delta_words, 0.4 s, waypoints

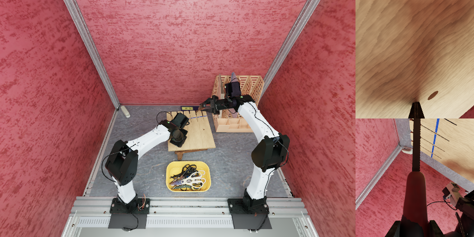R 141 593 567, -83 49 27, 6 56 -82, 29. L 35 751 444, 32 91 27, 49 -40 77, 0. Camera 885, 0 77 63, 100 0 0

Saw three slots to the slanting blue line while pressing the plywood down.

R left 1 down 19 away 5 tipnear 2 close 29 L left 2 down 11 near 3 tipnear 1 tipleft 1
